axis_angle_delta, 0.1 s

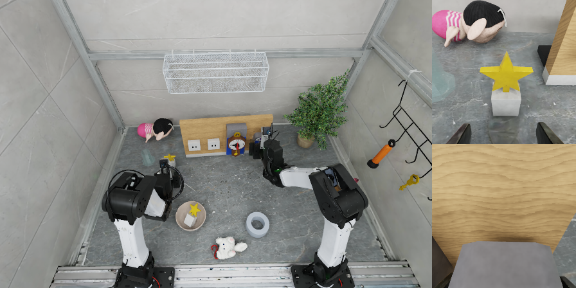R 508 -148 139, 96 6 -28, 6 -100 0, 79. L 421 268 51, 95 8 -29, 8 -100 -1, 60. Camera -132 49 879, 65 0 -76, -1 -100 -1

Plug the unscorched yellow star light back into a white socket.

right position: -3.7 -0.3 1.1; rotation: 0.13 -0.55 -0.83 0.2
left position: 3.4 -0.1 -1.7; rotation: -0.11 0.99 0.06 0.8; gripper: 5.9
